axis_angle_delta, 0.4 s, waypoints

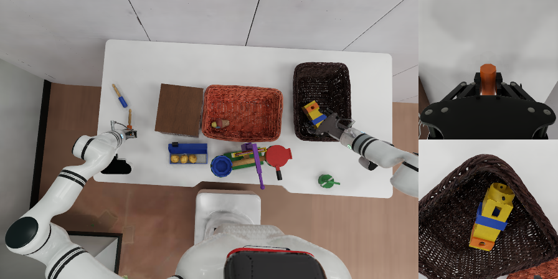R 424 -240 154, 48 32 -81, -77 60 -22, 58. L 361 433 61, 25 7 -97, -3 100 7, 17. Camera 275 115 955, 8 1 -100, 5 -100 -1

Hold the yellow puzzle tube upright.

right position: 2.7 -3.6 -3.9; rotation: -0.25 0.45 -0.86 24.6; gripper: 5.9
left position: 0.0 0.0 0.0; gripper: 0.0
